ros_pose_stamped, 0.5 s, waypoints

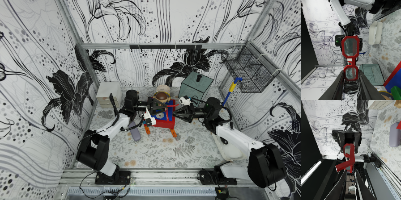R 249 -49 314, -4 100 0, 0 0 -100, 21. L 284 12 319, -8 -100 -3, -1 3 -100, 29. Camera -137 80 901, 63 1 -77, 0 -100 -1
right_pose: {position: {x: 0.2485, y: -0.0488, z: 0.3137}, orientation: {x: -0.708, y: -0.014, z: 0.011, w: 0.706}}
right_gripper: {position: 0.0214}
left_pose: {position: {x: 0.2842, y: 0.0120, z: 0.3194}, orientation: {x: -0.024, y: -0.718, z: 0.695, w: 0.031}}
left_gripper: {position: 0.0290}

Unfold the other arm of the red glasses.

right_pose: {position: {x: 0.2469, y: -0.0195, z: 0.3111}, orientation: {x: -0.708, y: -0.005, z: 0.008, w: 0.706}}
right_gripper: {position: 0.0222}
left_pose: {position: {x: 0.2841, y: 0.0120, z: 0.3194}, orientation: {x: -0.025, y: -0.717, z: 0.696, w: 0.028}}
left_gripper: {position: 0.0150}
